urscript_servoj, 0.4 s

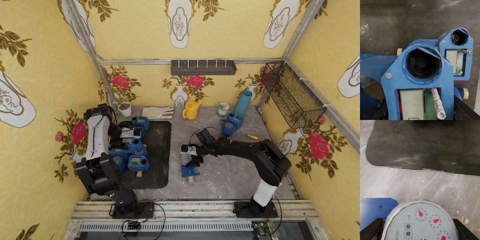R joints 40 103 60 -16 -35 -44, 250 32 79, -5 71 -70, 100 8 0, 74. L joints 18 92 92 -88 16 107, 281 347 217, 11 -25 -96, -99 -3 -11, 68. Camera -138 65 883, 65 1 -76, 0 -100 -1
servoj([0.7024, 1.7909, 1.0397, -0.2753, -0.6150, -0.7703]) # right
rq_move(41) # right
servoj([0.3060, 1.6006, 1.6040, -1.5441, 0.2824, 1.8671]) # left
rq_move(58) # left

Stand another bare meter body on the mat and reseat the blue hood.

servoj([0.7012, 1.7436, 1.0890, -0.3405, -0.6388, -0.7737]) # right
rq_move(89) # right
rq_move(111) # left
